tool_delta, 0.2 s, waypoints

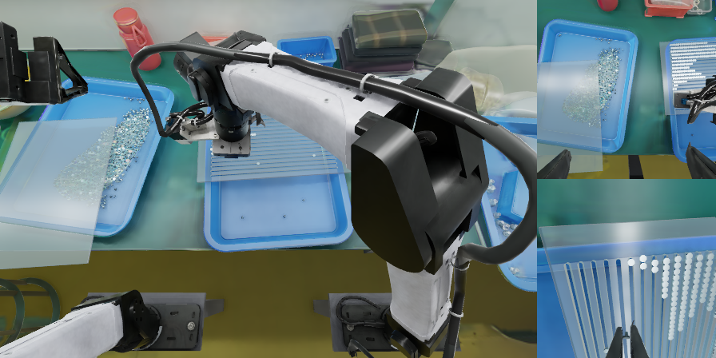R -76 478 282, -12 98 12, -2 -13 99, 5. L -274 241 226, 0 87 49, 100 -1 1, 92. Camera 552, 0 91 40, 100 0 0

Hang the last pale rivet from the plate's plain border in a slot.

R497505501499499495496 L500500500500500500500
